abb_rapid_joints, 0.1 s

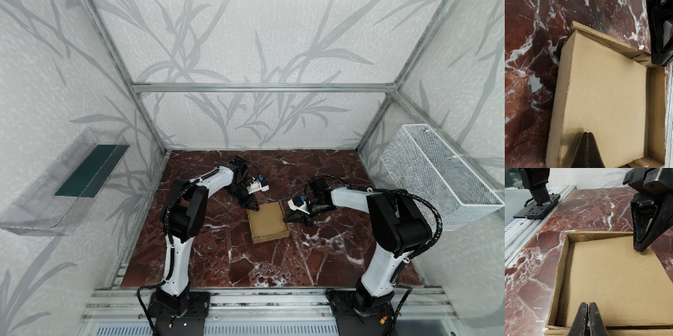R joints 14 110 59 -36 -66 -81, 271 -79 82, -21 89 -39, 98 18 -11, 0. L joints -23 125 92 -58 42 40, 332 40 64, -27 -61 -74, -81 -27 52, 0. Camera -49 60 798, 64 0 -77, -1 -100 0
T_ROB_R: MoveAbsJ [14.1,109.5,58.6,-35.8,-66.4,-80.5], vmax, fine, tool0;
T_ROB_R: g_MoveTo 0.0;
T_ROB_L: MoveAbsJ [-22.5,124.7,92.2,-57.8,42.0,40.3], vmax, fine, tool0;
T_ROB_L: g_MoveTo 0.0;

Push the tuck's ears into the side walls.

T_ROB_R: MoveAbsJ [13.4,112.5,56.6,-24.7,-69.4,-80.2], vmax, fine, tool0;
T_ROB_L: MoveAbsJ [-22.6,125.9,91.6,-58.1,39.6,40.2], vmax, fine, tool0;
